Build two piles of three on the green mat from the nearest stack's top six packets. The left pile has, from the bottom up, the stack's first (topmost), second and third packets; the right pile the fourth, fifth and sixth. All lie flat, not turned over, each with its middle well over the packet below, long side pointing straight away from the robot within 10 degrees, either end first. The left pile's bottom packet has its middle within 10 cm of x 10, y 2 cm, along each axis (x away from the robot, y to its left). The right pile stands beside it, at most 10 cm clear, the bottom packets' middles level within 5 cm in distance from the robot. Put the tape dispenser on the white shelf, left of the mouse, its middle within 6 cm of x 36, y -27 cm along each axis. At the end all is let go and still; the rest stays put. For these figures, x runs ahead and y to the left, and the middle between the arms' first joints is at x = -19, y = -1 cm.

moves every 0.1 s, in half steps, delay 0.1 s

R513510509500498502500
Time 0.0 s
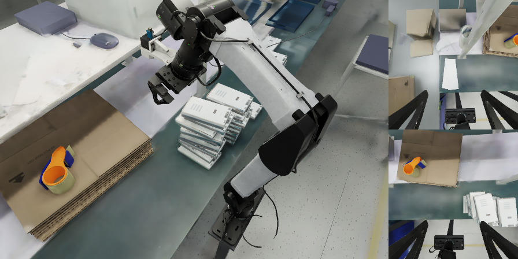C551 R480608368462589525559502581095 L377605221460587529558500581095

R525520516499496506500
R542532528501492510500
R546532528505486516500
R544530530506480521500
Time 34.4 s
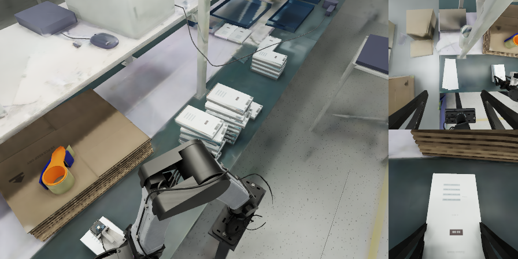C551 R438698299445576534556503583084 L377605221460587529558500581095

R501508514516502503500
R501508514514502503500
R501508514514502503500
R501506514514502503500
R501504514512502503500
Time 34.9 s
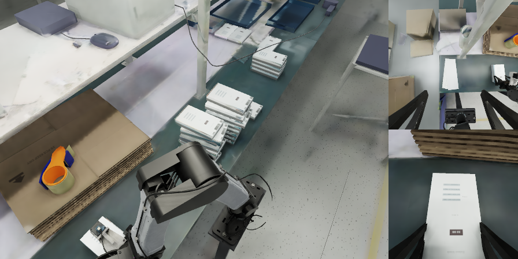C551 R438699299444575536556502583084 L377605221460587529558500581095

R501500512508502501500
R501498512506502501500
R501498512506502501500
R501498510
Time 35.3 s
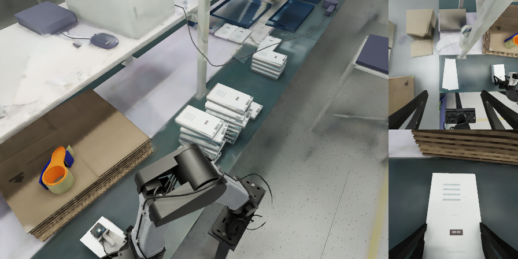C551 R438699299443574537555501583084 L377605221460587529558500581095

R503498508
R503498508
R503498506
R504498504
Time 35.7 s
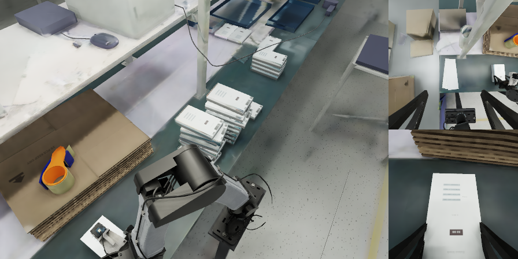C551 R438699300443573538555499583084 L377605221460587529558500581095

hold
hold
hold
hold
R500500500498500500514
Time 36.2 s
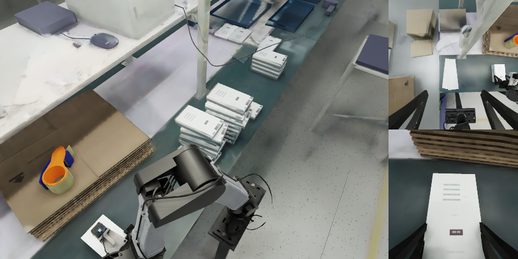C551 R438699300443572539556498583084 L377605221460587529558500581095

R500500498498500500511
R500498498498500500508
hold
hold
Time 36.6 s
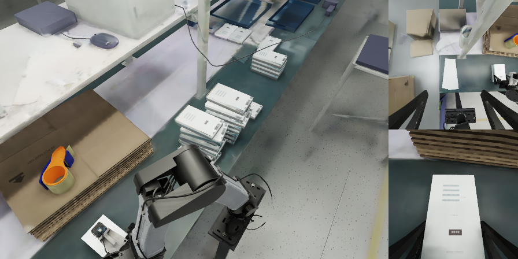C551 R439699301444572540556498583093 L377605221460587529558500581095

hold
R498498496
R496496496
R495488493496500504500
R491480493493500505500
R491470493491500509500
R493464493491500509500
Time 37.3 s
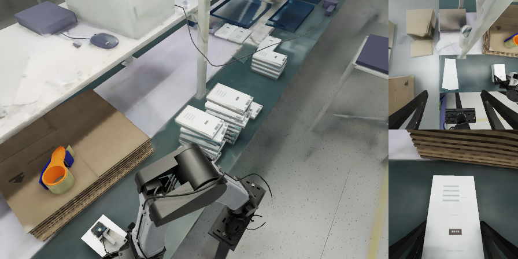C551 R438698301443572540556499583093 L377605221460587529558500581095

R496460496491500511500
R495456493491500513500
R502438500491500509500
R504418502493500507500
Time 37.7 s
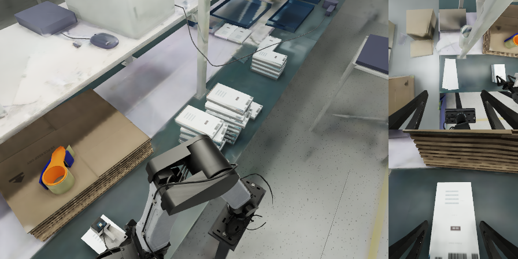C551 R438692301439570538556504583093 L377605221460587529558500581095

R522400526496500504500
R542398548
R564410570499498494500
R572420577501494490500
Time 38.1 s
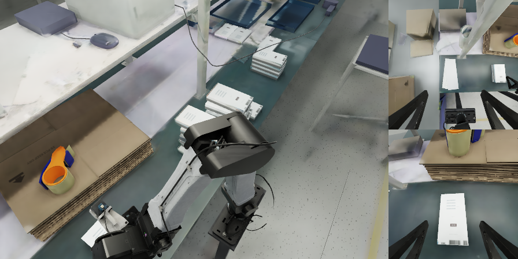C551 R441674305435567536557511581093 L377605221460587529558500581095

R566436568501492488500
R561450558501490488500
R556466549501488486500
R556474547501488486500
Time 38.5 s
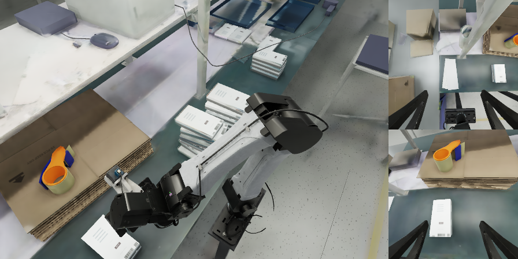C551 R450660318435566536558513580093 L377605221460587529558500581095

R556478549499488488500
R554480547499488490500
R554488549499488490500
R552492547499486490500
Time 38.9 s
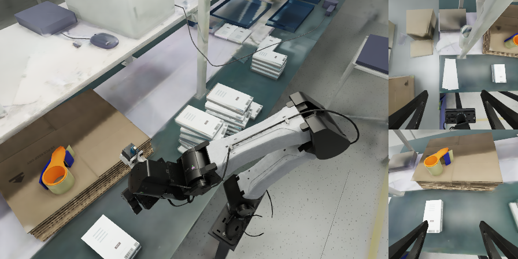C551 R459653329436567537559513580093 L377605221460587529558500581095

R554498547497486490500
R552500545497484492500
R550506543497482492500
R547510540497480494500
